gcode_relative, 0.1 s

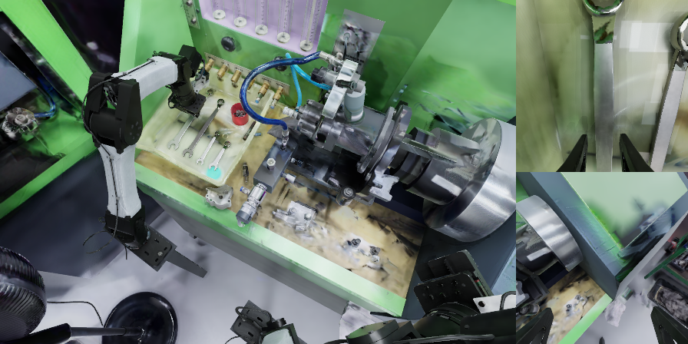R 206 -389 450, 65 -49 -59, -61 -80 0, 95. L 411 363 28, 9 7 -99, 13 -99 -6, 32. Camera 45 -152 853, 34 23 -91, 56 -83 0

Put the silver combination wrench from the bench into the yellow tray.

T2 G91 G1 X-1.4 Y-0.2 Z5.5 A-0.2 B0.2 C0.1 S32.1
